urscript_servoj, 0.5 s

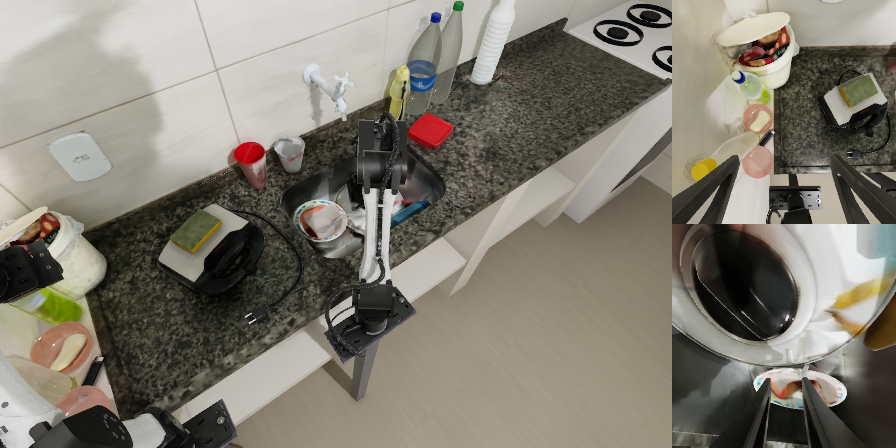R joints -36 130 81 -41 -15 77, 349 -427 80, 16 21 -96, -91 40 -7, 32. L joints 12 76 99 -83 7 11, 275 271 451, 50 -1 -87, 0 -100 1, 94. Camera -211 -8 967, 49 -30 -82, -55 -84 -1
servoj([-0.6279, 2.2629, 1.4194, -0.7223, -0.2696, 1.3507]) # right
rq_move(169) # right
servoj([0.2134, 1.3273, 1.7232, -1.4546, 0.1149, 0.1858]) # left
rq_move(1) # left

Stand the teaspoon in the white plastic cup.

servoj([-0.6217, 2.3151, 1.3860, -0.7035, -0.2642, 1.3746]) # right
rq_move(183) # right
